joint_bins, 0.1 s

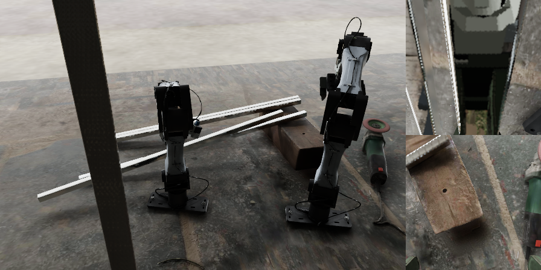R joints -14 77 98 -84 -5 -12, 272 -278 306, 47 -2 -88, -1 -100 2, 92. L joints 18 71 51 -72 0 76, 169 283 100, -3 -1 -100, -85 -53 3, 22. Camera -855 15 836, 84 13 -53, 15 -99 0

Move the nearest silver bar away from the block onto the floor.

128 128 128 128 128 128 255 143 130 123 136 124 143 0
